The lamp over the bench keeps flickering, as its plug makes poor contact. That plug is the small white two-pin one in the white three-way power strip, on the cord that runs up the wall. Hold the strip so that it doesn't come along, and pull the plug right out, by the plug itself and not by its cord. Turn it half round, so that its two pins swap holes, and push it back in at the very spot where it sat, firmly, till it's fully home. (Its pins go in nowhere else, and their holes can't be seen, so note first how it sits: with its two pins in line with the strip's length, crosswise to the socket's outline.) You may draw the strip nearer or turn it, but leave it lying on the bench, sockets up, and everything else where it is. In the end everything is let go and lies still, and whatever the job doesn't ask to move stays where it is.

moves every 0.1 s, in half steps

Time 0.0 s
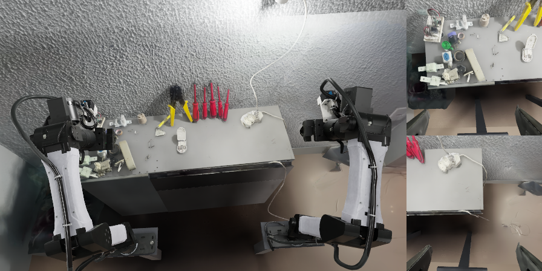C560 R593673349497588548600500506092 L417674344500588547600498502092

R496516520502484496500 L523510506507512507488
R490532541505470494500 L549520513517524512488
R484544555505456492492 L567522513522532516483
R480550558505450492492 L570516507526534519488
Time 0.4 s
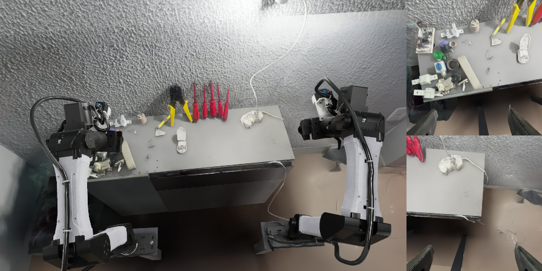C560 R593678356495586550598496518087 L425679348503584554599503490072

R476550560505446492492 L567514509526534521482
R474548558505444492500 L565520509524534523487
R474546558507442493494 L565522511524534523483
R472548559507442493495 L563522511526536523488
